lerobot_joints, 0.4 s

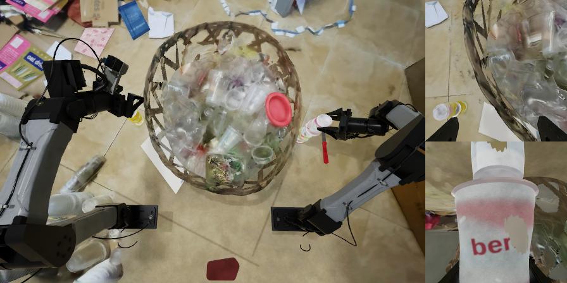R joints -38 136 92 -71 -53 60, 362 -422 208, 29 79 -54, -94 35 1, 56. L joints 3 83 71 -43 24 23, 375 263 401, 56 -38 -74, -49 -87 8, 82. Camera 82 2 964, 25 1 -97, 1 -100 -1
{"right_j1.pos": -37.8, "right_j2.pos": 136.3, "right_j3.pos": 92.0, "right_j4.pos": -70.8, "right_j5.pos": -53.2, "right_j6.pos": 60.0, "right_grip.pos": 61, "left_j1.pos": 3.5, "left_j2.pos": 82.9, "left_j3.pos": 71.4, "left_j4.pos": -42.9, "left_j5.pos": 24.4, "left_j6.pos": 23.0, "left_grip.pos": 89}

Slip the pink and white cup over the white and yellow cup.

{"right_j1.pos": -38.0, "right_j2.pos": 137.1, "right_j3.pos": 91.6, "right_j4.pos": -69.7, "right_j5.pos": -53.1, "right_j6.pos": 57.8, "right_grip.pos": 58, "left_j1.pos": 3.5, "left_j2.pos": 82.9, "left_j3.pos": 71.4, "left_j4.pos": -42.9, "left_j5.pos": 24.4, "left_j6.pos": 23.0, "left_grip.pos": 90}
